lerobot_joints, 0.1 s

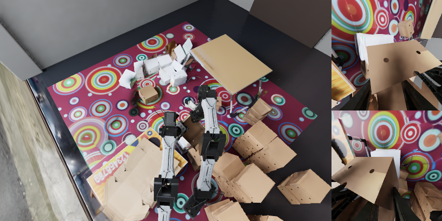R joints -49 124 123 -91 -9 -38, 287 -429 345, 9 14 -99, -17 -97 -15, 28. L joints -50 134 127 -56 29 -49, 294 -332 331, -12 -61 -79, -10 -78 62, 62. Camera 85 36 1260, 35 -37 -86, -72 -69 0
{"right_j1.pos": -48.6, "right_j2.pos": 124.1, "right_j3.pos": 122.8, "right_j4.pos": -91.2, "right_j5.pos": -8.7, "right_j6.pos": -38.0, "right_grip.pos": 30, "left_j1.pos": -50.3, "left_j2.pos": 134.5, "left_j3.pos": 127.2, "left_j4.pos": -56.3, "left_j5.pos": 28.6, "left_j6.pos": -49.1, "left_grip.pos": 67}

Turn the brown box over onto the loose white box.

{"right_j1.pos": -50.5, "right_j2.pos": 127.5, "right_j3.pos": 124.9, "right_j4.pos": -92.6, "right_j5.pos": -9.8, "right_j6.pos": -40.6, "right_grip.pos": 29, "left_j1.pos": -52.0, "left_j2.pos": 135.5, "left_j3.pos": 130.1, "left_j4.pos": -54.3, "left_j5.pos": 28.1, "left_j6.pos": -49.7, "left_grip.pos": 67}
